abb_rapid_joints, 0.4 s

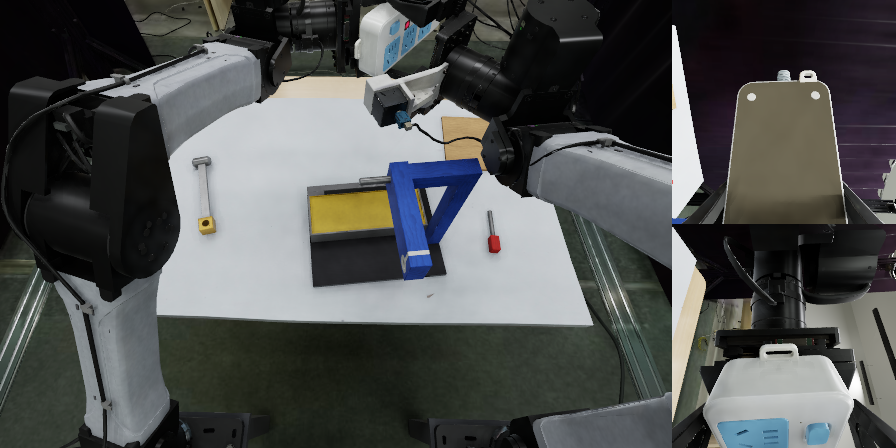R joints 8 96 60 34 -41 -88, 466 -54 295, 66 75 -2, 6 -2 100, 95. L joints -16 128 103 23 67 -90, 508 -72 291, 14 -99 -1, 3 -1 100, 72. Camera 58 1 574, 46 2 -89, 2 -100 -1
T_ROB_R: MoveAbsJ [7.7,96.4,60.3,34.4,-41.0,-87.9], vmax, fine, tool0;
T_ROB_R: g_MoveTo 94.6;
T_ROB_L: MoveAbsJ [-15.8,127.6,103.3,22.5,66.6,-90.2], vmax, fine, tool0;
T_ROB_L: g_MoveTo 72.3;

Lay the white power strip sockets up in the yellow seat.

T_ROB_R: MoveAbsJ [7.8,96.2,60.2,34.3,-41.0,-88.7], vmax, fine, tool0;
T_ROB_R: g_MoveTo 52.4;
T_ROB_L: MoveAbsJ [-15.8,127.5,103.2,23.3,66.5,-90.3], vmax, fine, tool0;
T_ROB_L: g_MoveTo 31.6;
